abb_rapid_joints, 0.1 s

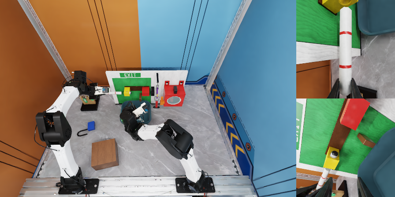R joints 53 118 70 36 51 76, 425 41 170, 99 3 -14, -12 -42 -90, 40. L joints 1 116 105 -45 30 92, 513 232 190, 49 -49 -72, -82 2 -57, 18. Camera -123 -69 888, 64 0 -77, -1 -100 -1
T_ROB_R: MoveAbsJ [52.6,118.4,70.4,36.3,50.5,75.6], vmax, fine, tool0;
T_ROB_R: g_MoveTo 39.6;
T_ROB_L: MoveAbsJ [0.9,115.9,105.2,-45.5,30.2,92.1], vmax, fine, tool0;
T_ROB_L: g_MoveTo 17.8;

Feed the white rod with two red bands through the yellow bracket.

T_ROB_R: MoveAbsJ [52.9,121.6,71.7,46.6,53.8,85.1], vmax, fine, tool0;
T_ROB_R: g_MoveTo 39.4;
T_ROB_L: g_MoveTo 0.0;
